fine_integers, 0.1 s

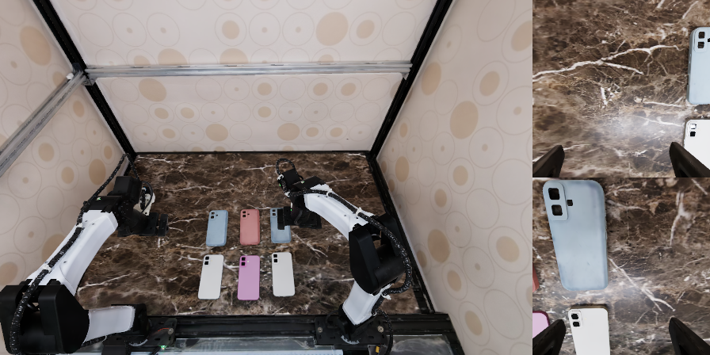R 299 -169 104, 12 -2 -99, 0 -100 2, 94. L 266 307 147, 28 0 -96, 0 -100 0, 94. Camera -133 -62 885, 64 0 -77, -1 -100 0
29855,-16948,10420,31171,-36,1885,9369,26643,30651,14708,31073,52,4500,9433

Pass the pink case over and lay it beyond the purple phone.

29762,-19927,12490,31260,251,3148,9450,26649,30666,14688,31070,65,4503,9460
